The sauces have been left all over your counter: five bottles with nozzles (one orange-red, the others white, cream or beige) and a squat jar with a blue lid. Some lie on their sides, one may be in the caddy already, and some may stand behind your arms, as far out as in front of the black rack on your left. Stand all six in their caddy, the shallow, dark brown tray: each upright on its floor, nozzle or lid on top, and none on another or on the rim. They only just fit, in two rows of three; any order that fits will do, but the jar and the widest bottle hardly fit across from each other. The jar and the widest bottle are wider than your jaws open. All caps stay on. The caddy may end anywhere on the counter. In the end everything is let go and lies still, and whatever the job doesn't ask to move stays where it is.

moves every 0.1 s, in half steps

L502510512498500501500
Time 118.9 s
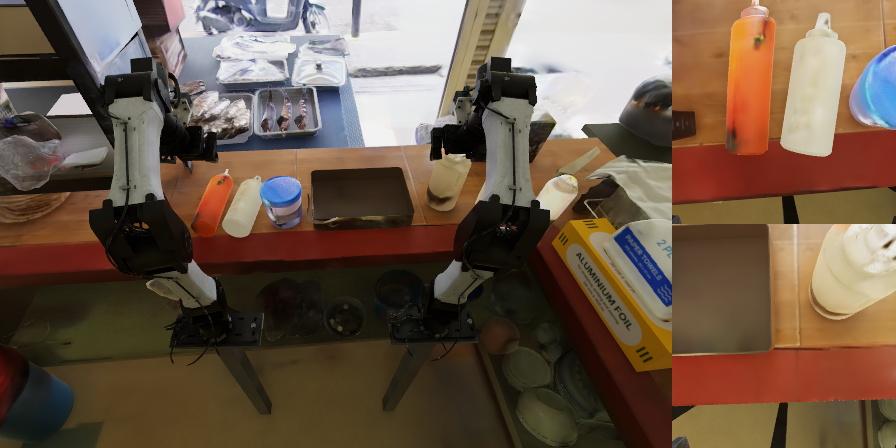C550 R569628411495589546600503504094 L421630407502589545600497502095

L503518526495500503500
L509536545489502501500
L515550558485504502500
L516554565483504503500
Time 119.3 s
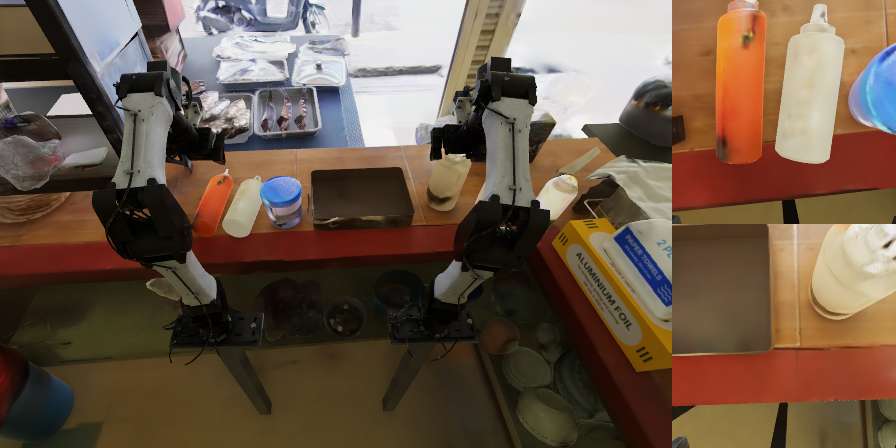C550 R569628411495589546600503504094 L423637413504593537600497499095

L516550565483504503500
L516546565484502504500
L516542565486502503500
L518542561484502504483
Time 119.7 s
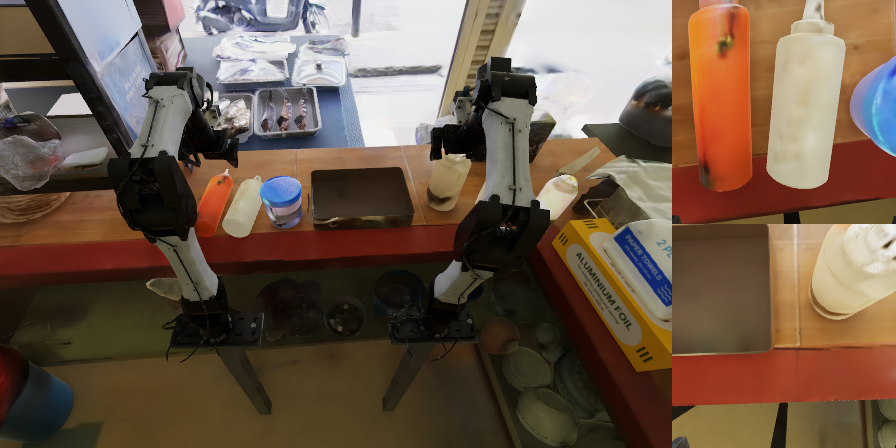C550 R569628411495589546600503504094 L427647423504597526600497496091

L518544561484502504483
L519546558482502505491
L519548554481502506500
L518550552480502505500
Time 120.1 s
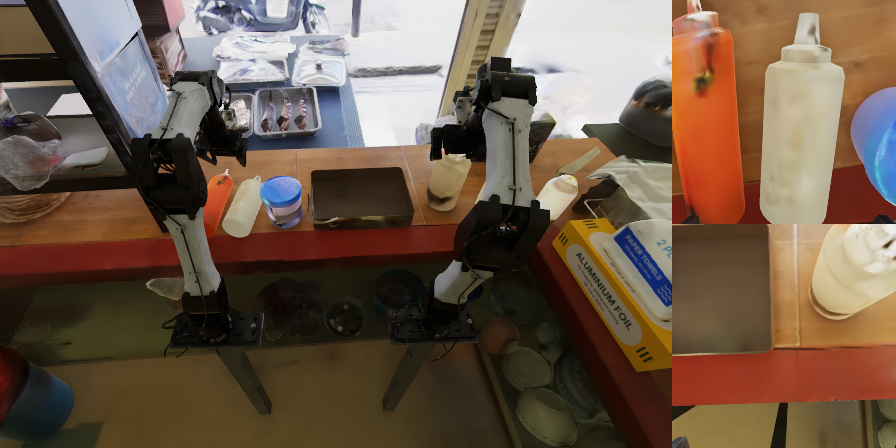C550 R569628411495589546600503504094 L430655434503598518600498493078

L520550551481502504500
L519552549481502504500
L518550545484504504500
L515534526487502505500
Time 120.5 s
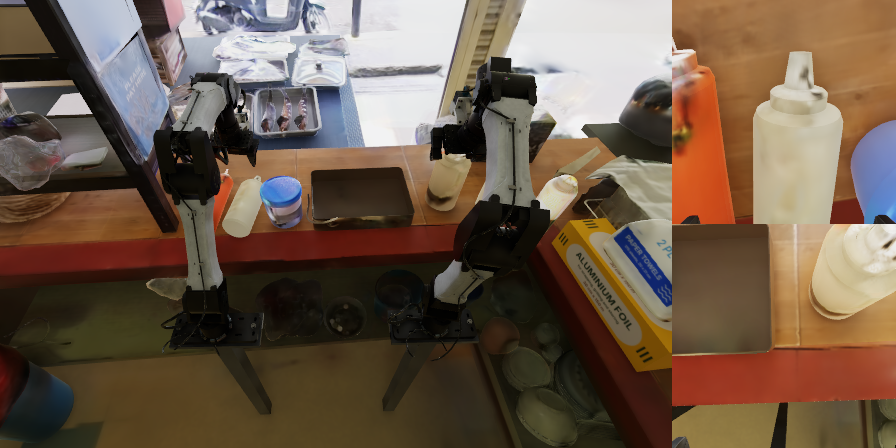C550 R569628411495589546600503504094 L433664445503599512600499491078

L513530518489502504500
L510524517490502503500
L509526520490502503500
L508528514490502503500
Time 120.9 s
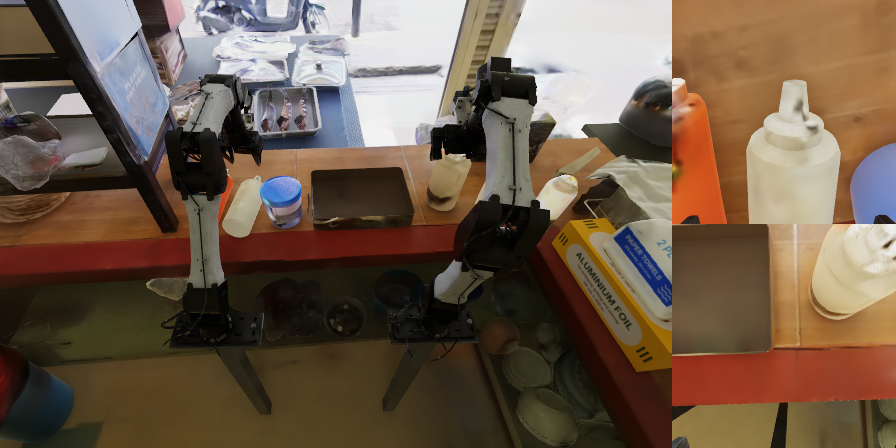C550 R569628411495589546600503504094 L435667450502599511599499489078

L508526507489502504500
L506520503490502503500
L505516504492502502500
L504516500492502502500
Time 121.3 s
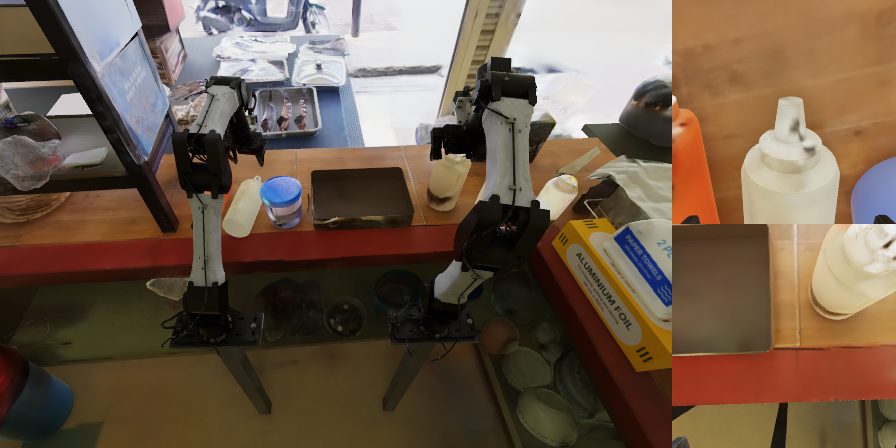C550 R569628411495589546600503504094 L436670453502600509599499488078

L504518500492502502500
L505518502492502502500
L504516500492502502500
L504512495492502502500
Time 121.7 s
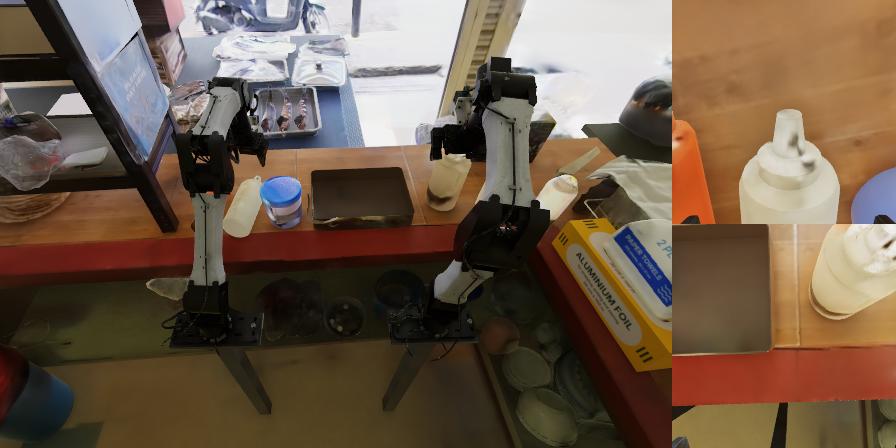C550 R569628411495589546600503504094 L437672455502600509599499488078

L501510490492502502500
L500506488492502502500
L501506490492502502500
L501506490492502502500
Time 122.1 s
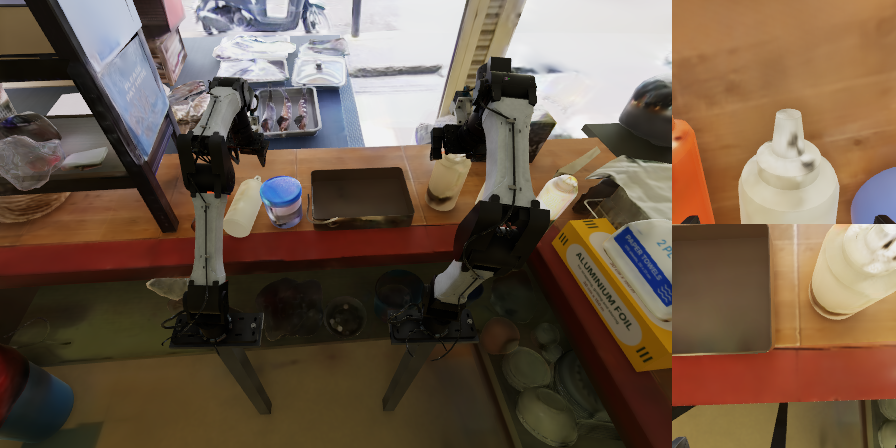C550 R569628411495589546600503504094 L437672455502600509599499488078

L501508490495502503500
L501506490
L501504493
L499498498
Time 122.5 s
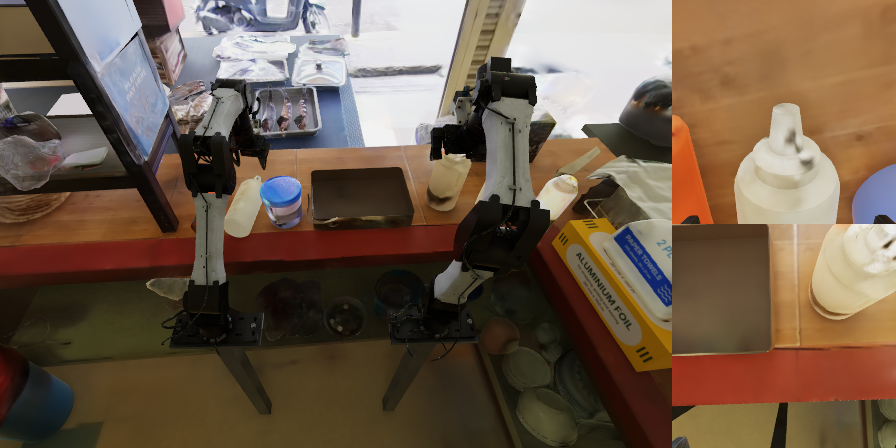C550 R569628411495589546600503504094 L437674454501600505599500487078

L497496499
L498494501
L499490503
L499490503
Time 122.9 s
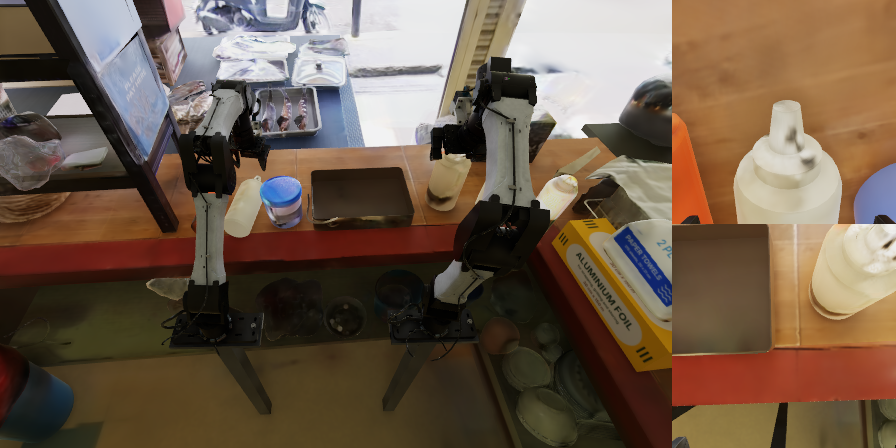C550 R569628411495589546600503504094 L437674453500600504599500487078

L499490503
L498490501
L498488501
L498488501
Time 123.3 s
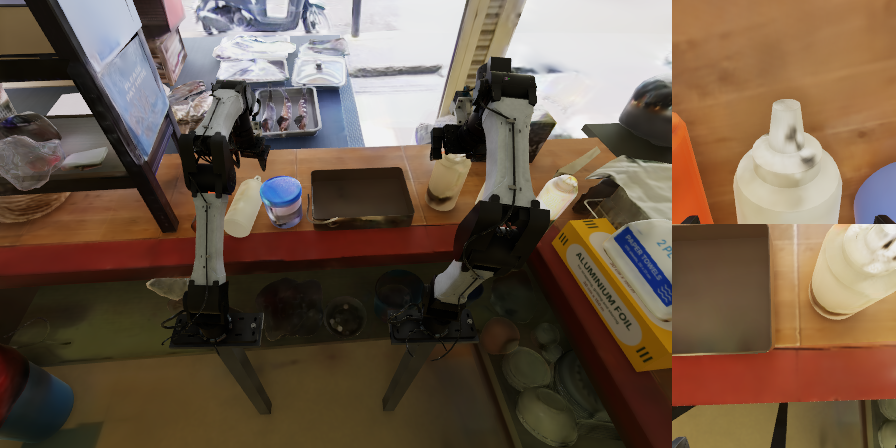C550 R569628411495589546600503504094 L437674453500600504599500486078

L501490502
L501496502
hold
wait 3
L500516509502498499500
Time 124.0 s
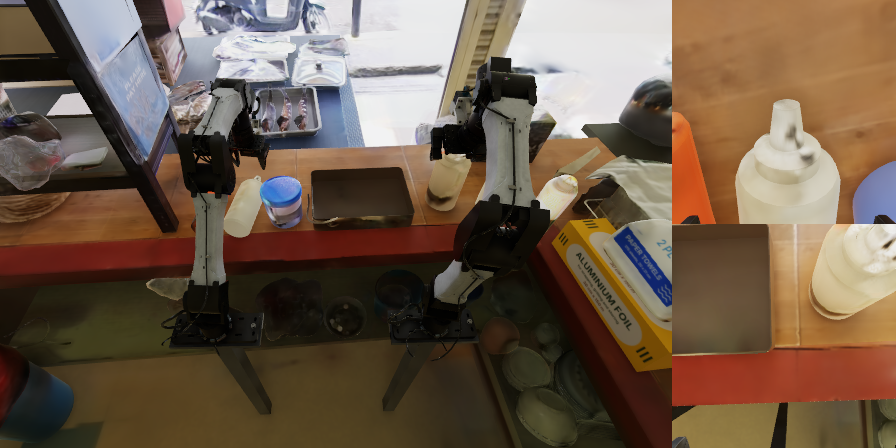C550 R569628411495589546600503504094 L437673453501600506599500486078

L501532518506498499500
L502558515
L502568512504498500500
L502548515506498499500
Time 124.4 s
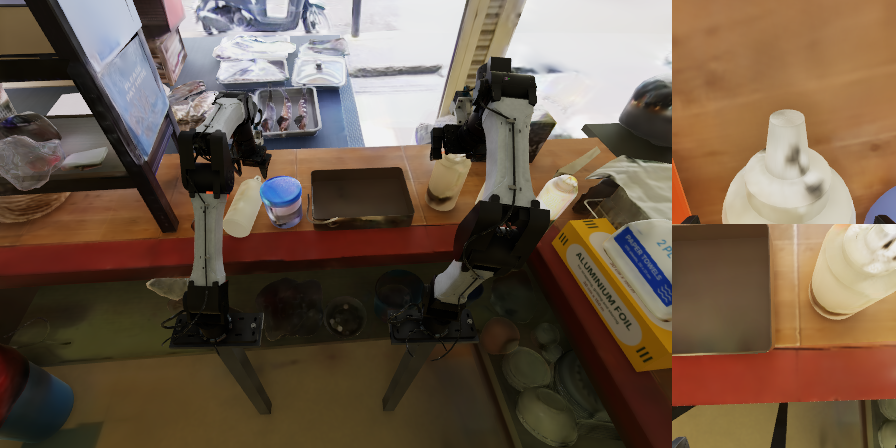C550 R569628411495589546600503504094 L437683452500600503599500486078

L502540524509498500500
L502534524509498500500
L503538517
L502536512
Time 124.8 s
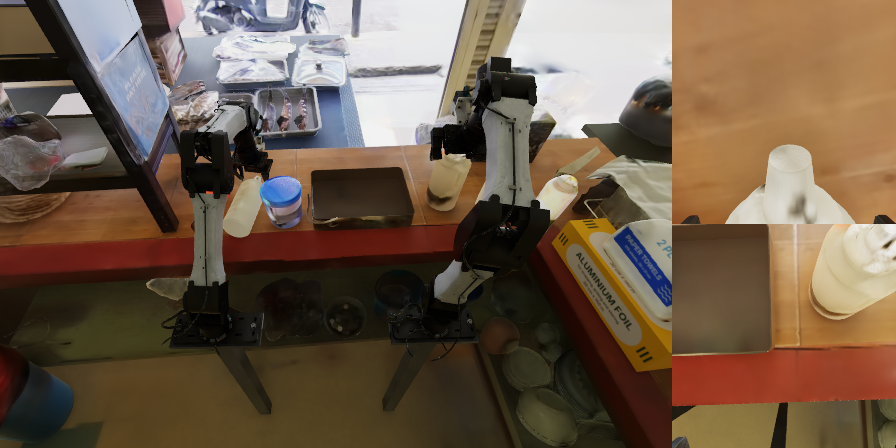C550 R569628411495589546600503504094 L437688454501600505599500486078

L502530508
L502524503502498499500
L502520499
L501516497500498500500
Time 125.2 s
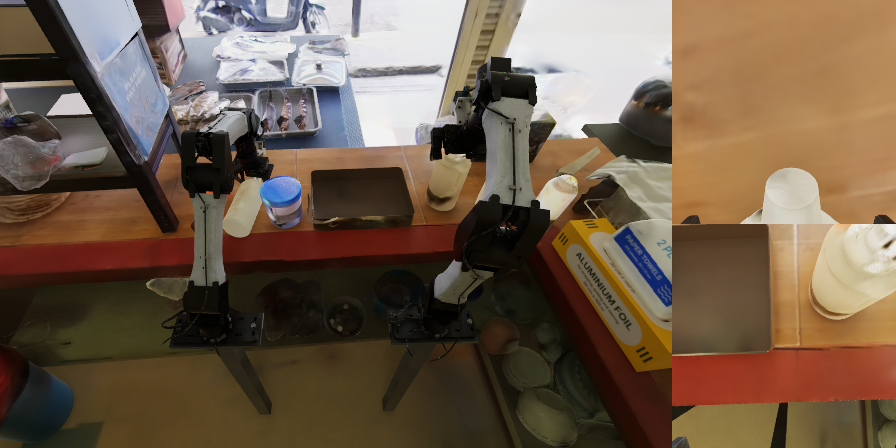C550 R569628411495589546600503504094 L437693454501600505599500486078

L501514497
L502514495
L501512493
L501508493
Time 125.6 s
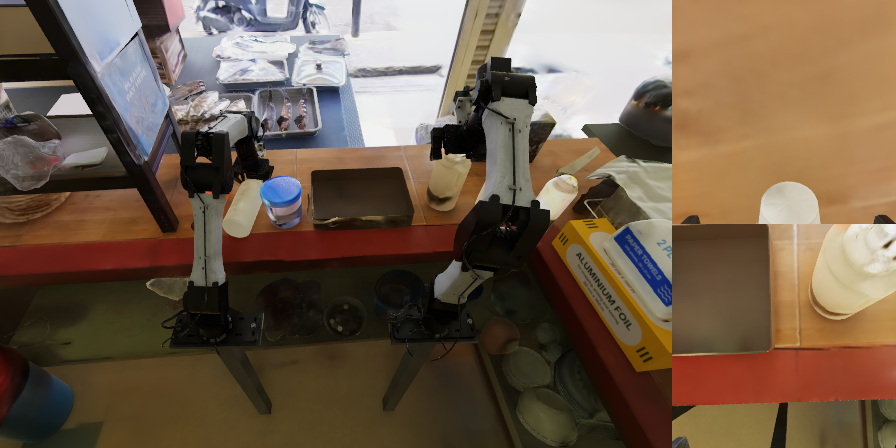C550 R569628411495589546600503504094 L438695454501600507599500487078

L500506496
L499506494
L499506494
L499506494
L499506494
L499504494
L500504496
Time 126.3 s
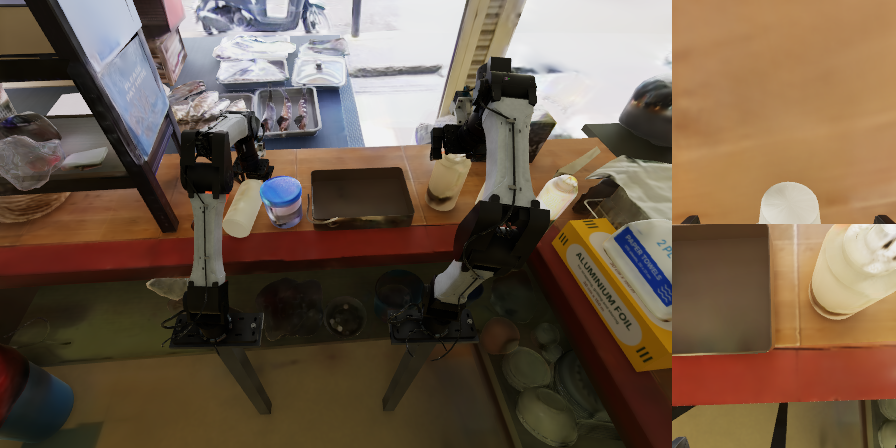C550 R569628411495589546600503504094 L438695454501600507599500487078

L500504496
L500504496
L500504496
L500504496
L498504497
L498504497
L498502497
L498502497
L499502498
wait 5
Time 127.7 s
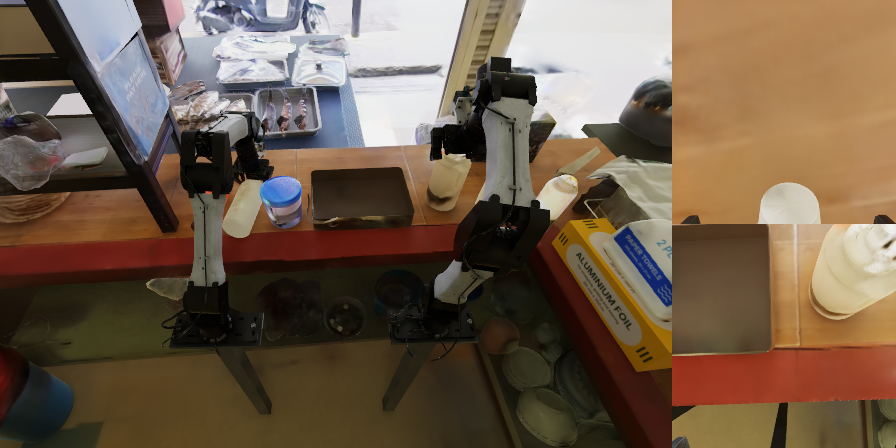C550 R569628411495589546600503504094 L437695453501600507599500488078

hold
hold
hold
L501502502499500498460
L501502502499500498460
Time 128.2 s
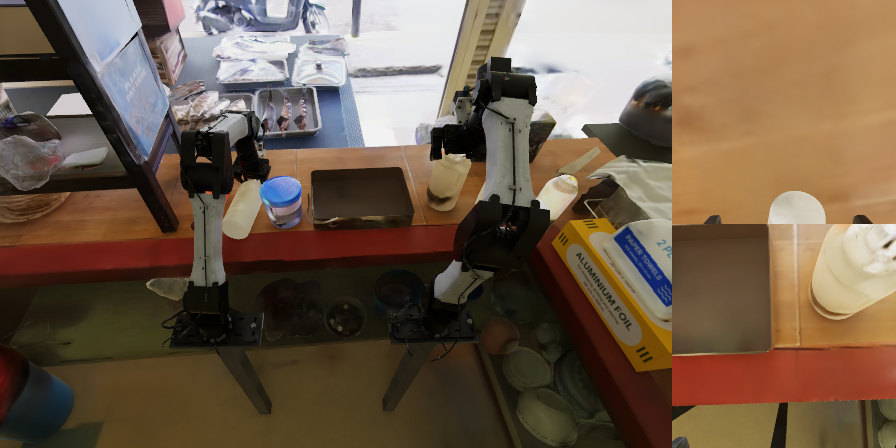C550 R569628411495589546600503504094 L437694454500600507599501488054

L501506497497500499460
L503506498496500498460
L503506498496500498460
L503506498497500499460
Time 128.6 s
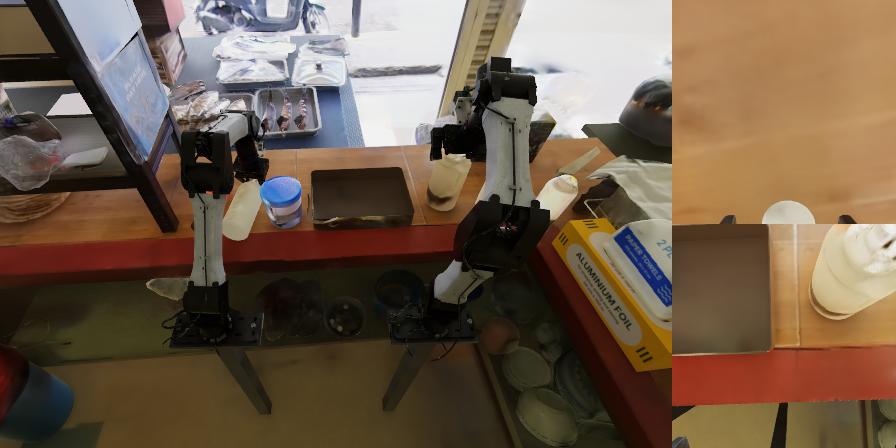C550 R569628411495589546600503504094 L437694454500600507599501488047

L504486502507500496490
L503466505516500496490
L503438505528500496490
L504410507538500494490
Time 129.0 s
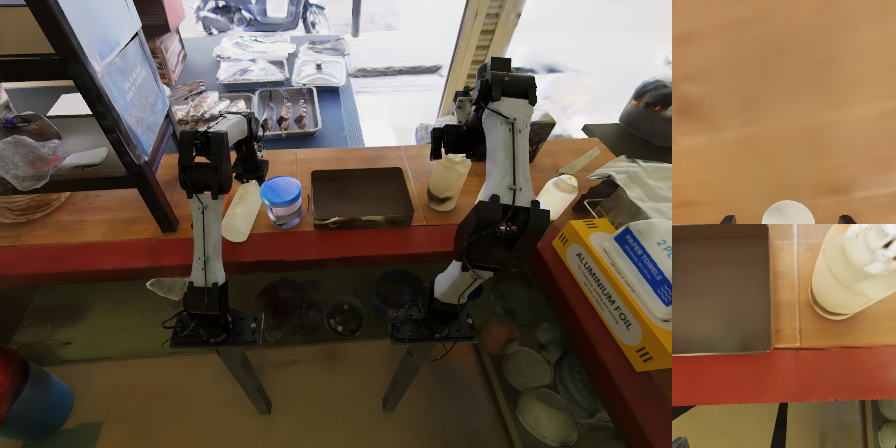C550 R569628411495589546600503504094 L437694452500600508599501487047

L505384518551500492490
L505362534561502491490
L505350541573502491490
L503348542577502491490
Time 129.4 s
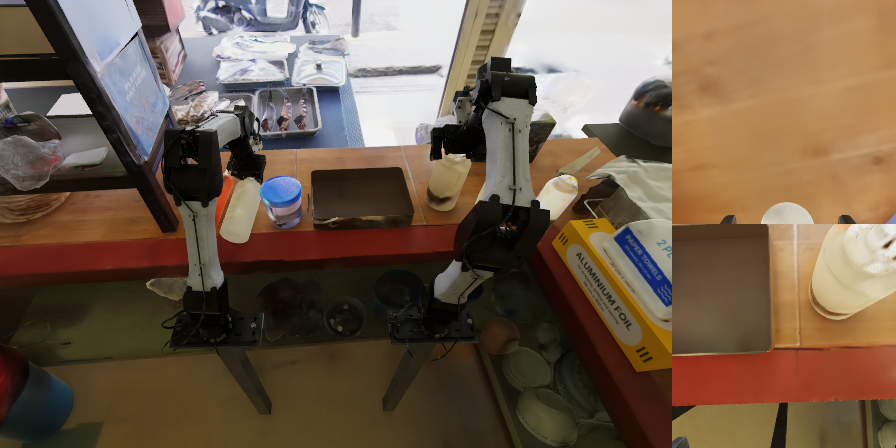C550 R569628411495589546600503504094 L438683449503597524599501487046

L500352537577500491490
L499350539579500490490
L500348537584500489490
L501346534585502488490
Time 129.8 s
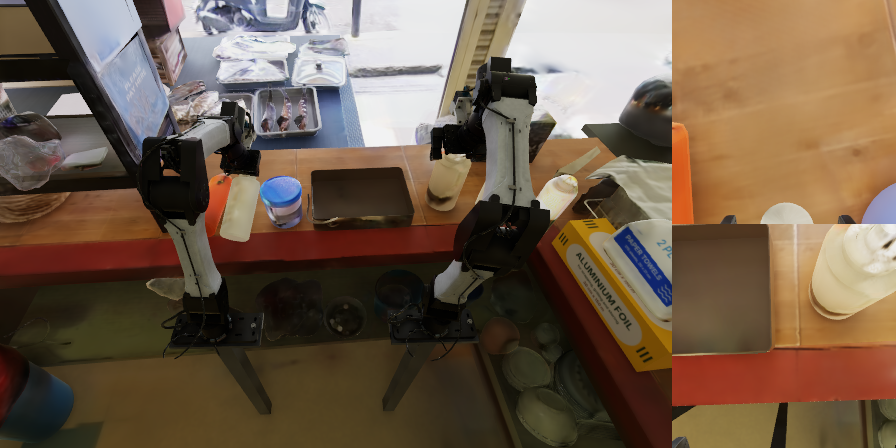C550 R569628411495589546600503504094 L437673446505589545599501487046

L501346530584502489490
L500348528580502491490
L501350522569504493490
L502350515559506494490
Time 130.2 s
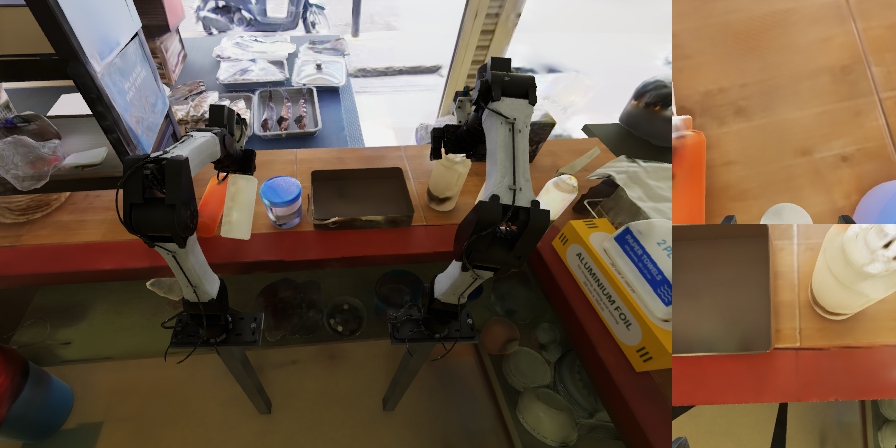C550 R569628411495589546600503504094 L437664443508579561599500487046

L505340518550508495490
L509334516545510498490
L510354517540508498490
L515342519543508499490
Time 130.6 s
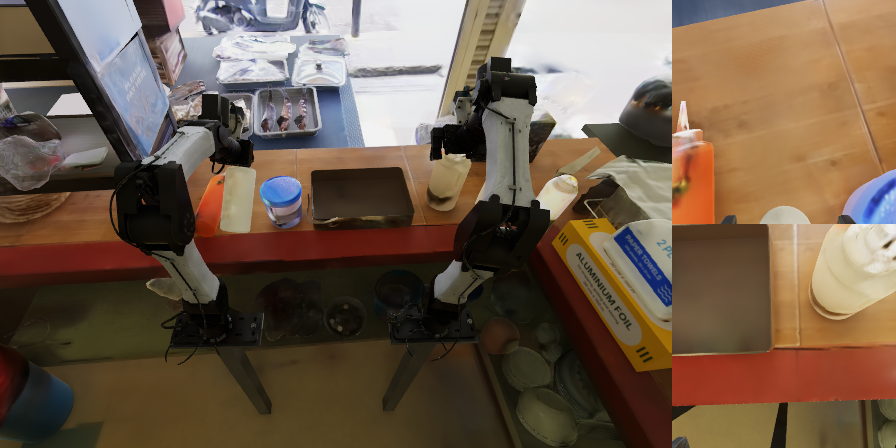C550 R569628411495589546600503504094 L438655442510576564599500485046

L521332516545510498490
L519346517542508497490
L525334520548510496490
L523358517545508498490
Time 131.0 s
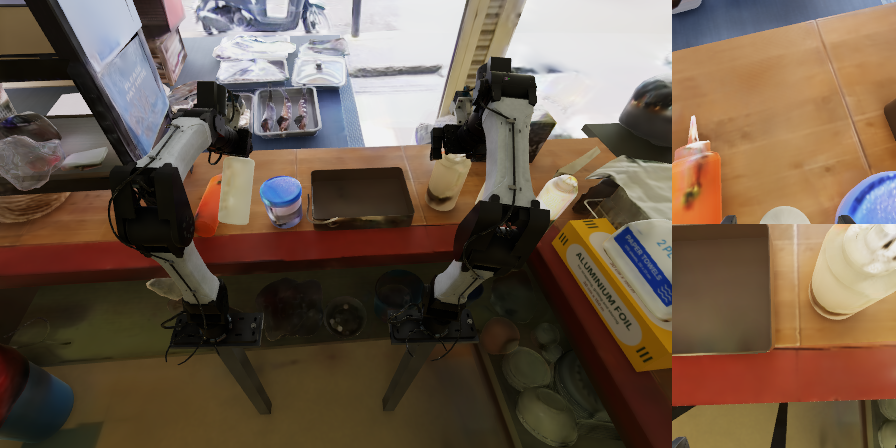C550 R569628411495589546600503504094 L439647442511574567599501483046

L532346516548510496490
L525356516545508495490
L533338518552508494490
L528350516550506495490
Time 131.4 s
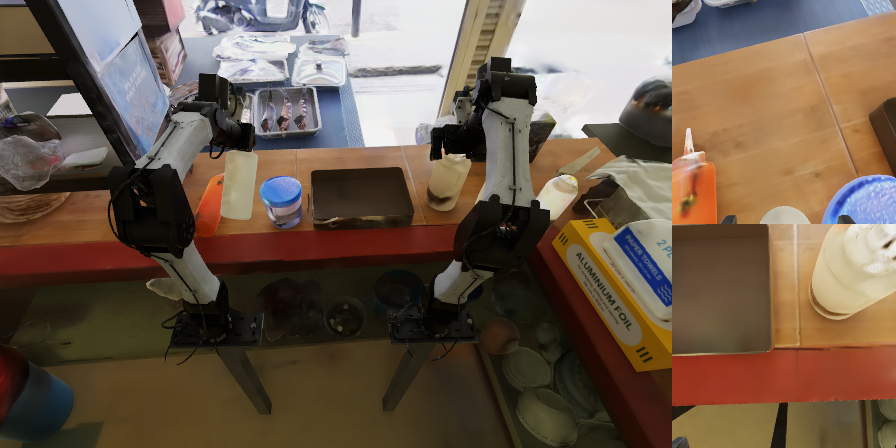C550 R569628411495589546600503504094 L442641443514572568598501480046

L538336515554508495490
L527348515552506494490
L516358516549502493490
L525346516554502490490
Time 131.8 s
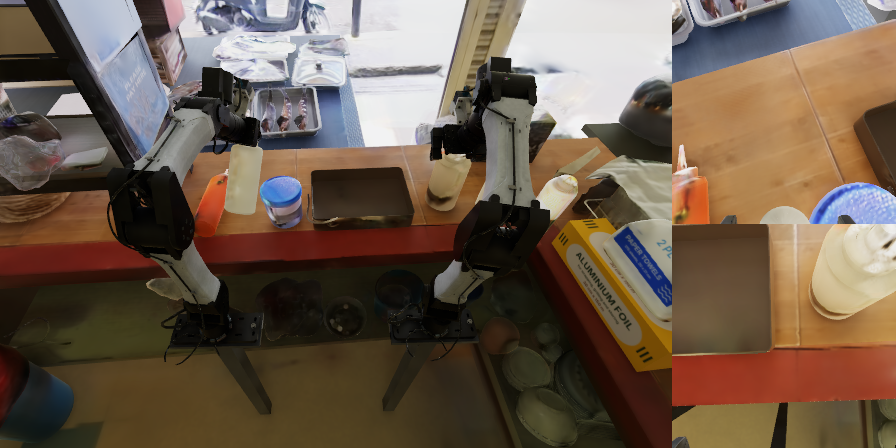C550 R569628411495589546600503504094 L446637443516569570597501476046

L523352517552502491490
L521354516552500491490
L529334518559500490490
L522338518559500490490
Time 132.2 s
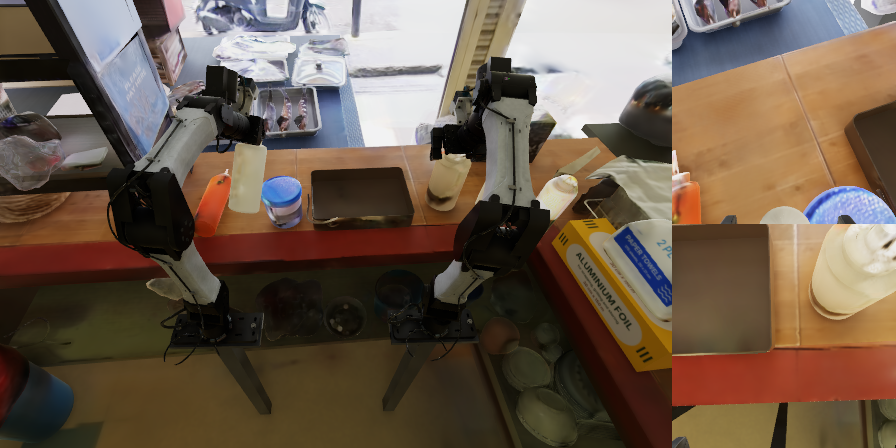C550 R569628411495589546600503504094 L449636443518568571597501475046

L518342520557500491490
L506350519554498490490
L504356519552498491490
L523338521561500486490
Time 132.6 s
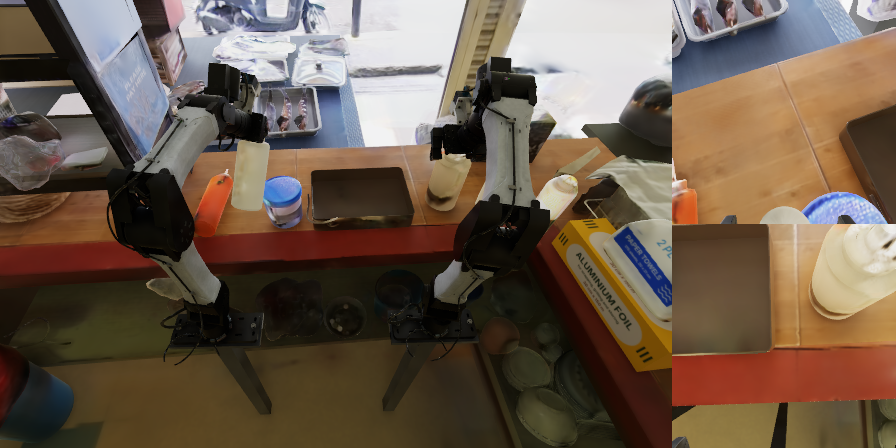C550 R569628411495589546600503504094 L451633443518566573597501474046

L523338521559500487490
L521348520558500488490
L531348522559500487490
L550348523562500483490
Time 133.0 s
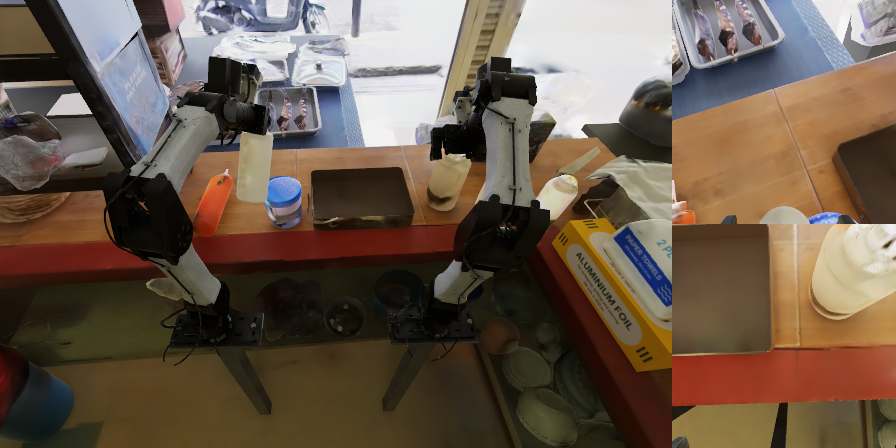C550 R569628411495589546600503504094 L455626444520559578597502474046

L544358521558500485490
L551348522563500481490
L527358519556496482490
L538352522563496478490
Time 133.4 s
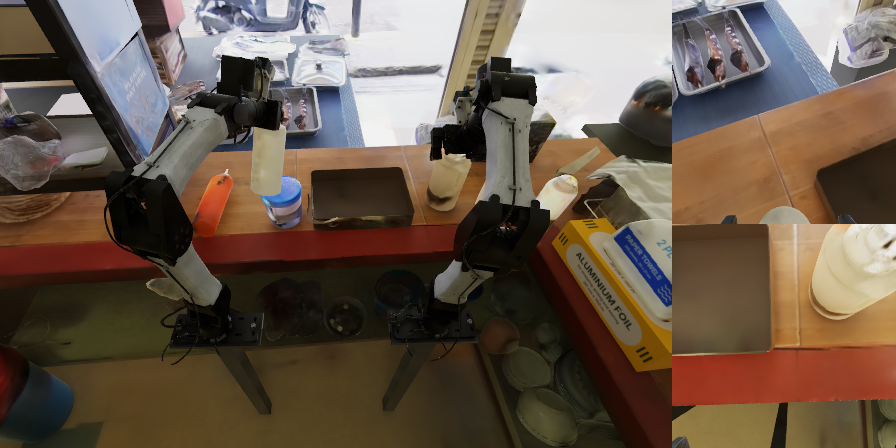C550 R569628411495589546600503504094 L463621446523551583596502472046

L553348521567496476490
L547358517563498478490
L554362518566500474490
L555366520567498472490
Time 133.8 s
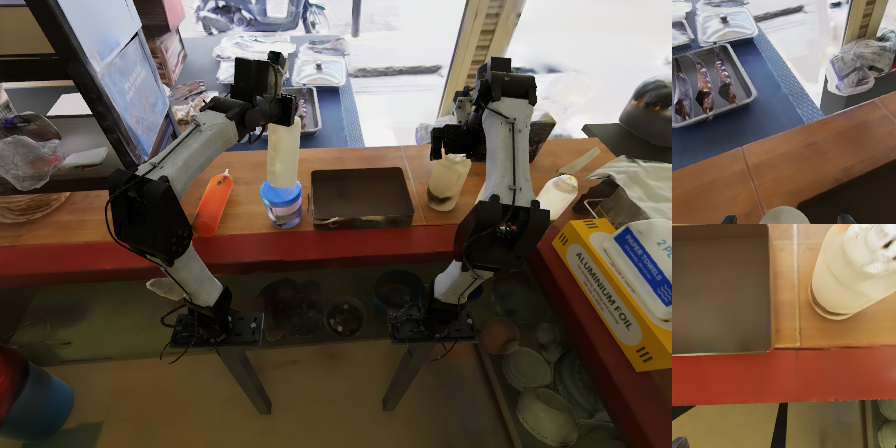C550 R569628411495589546600503504094 L472616447527540588595502470046

L567368522569498468490
L578366520571500467490
L584376522570504465490
L579388522567504464490
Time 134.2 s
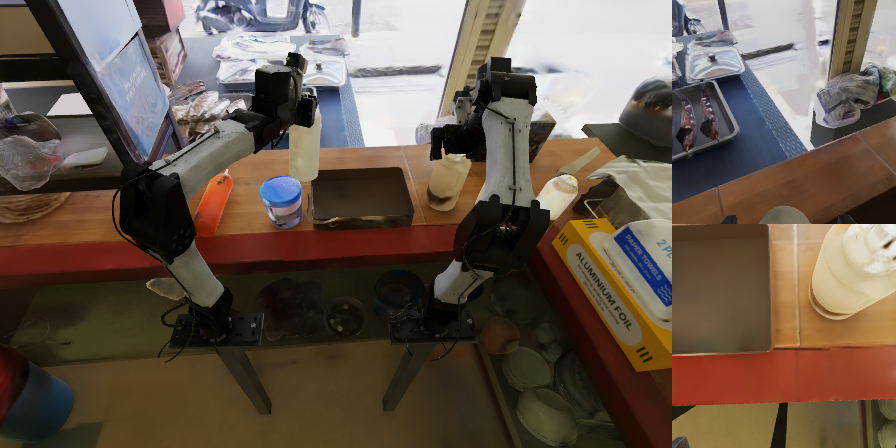C550 R569628411495589546600503504094 L486614449533525591594501466046

L571396520564506464490
L567394517562506463490
L561390511560508464490
L559384506560510464490
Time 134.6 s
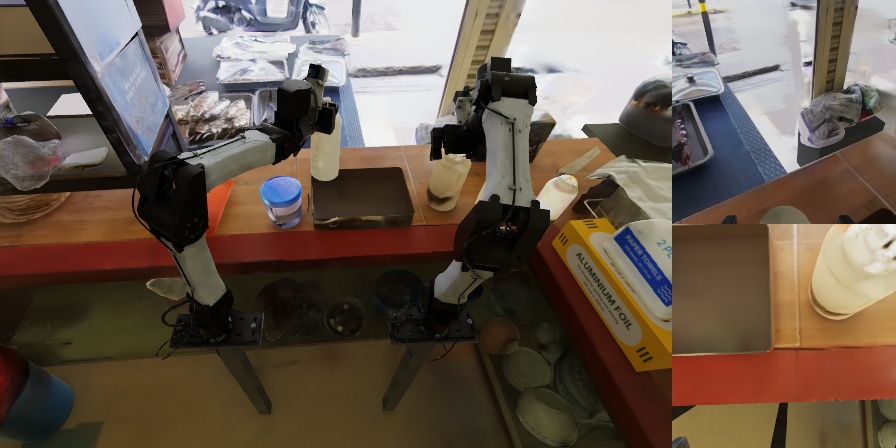C550 R569628411495589546600503504094 L498619453539516591592500461046

L558398504555512467490
L556414505548512471490
L558432504543514474490
L557440502540516477490
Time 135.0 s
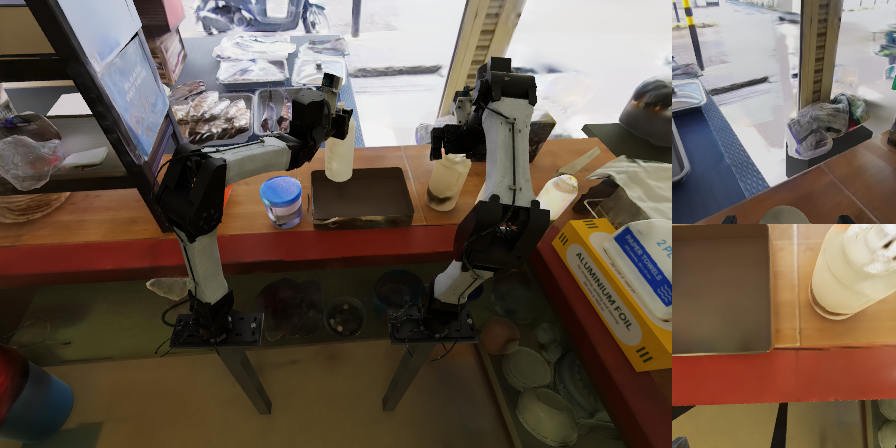C550 R569628411495589546600503504094 L508625456543512589590500456046

L556438498540518477490
L551430496541518475490
L544418493541518475490
L530402492542514472490
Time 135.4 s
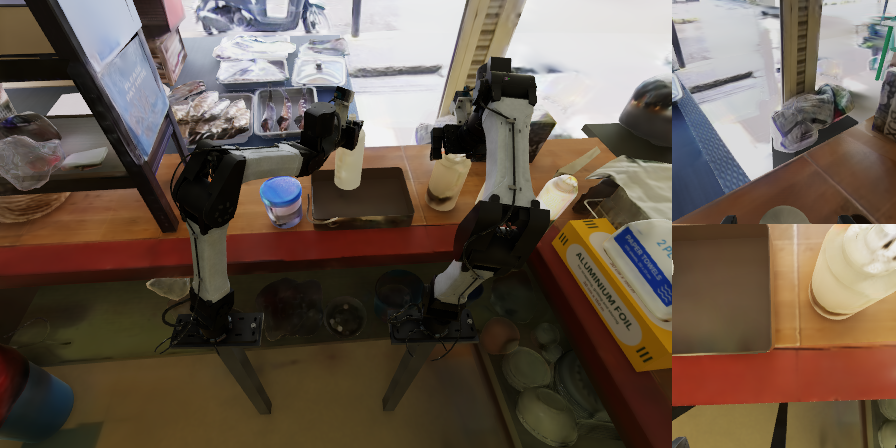C550 R569628411495589546600503504094 L515634457550514586587500450046

L525398491540512473490
L521394493540510473490
L521398493538510474490
L521400493538508474490
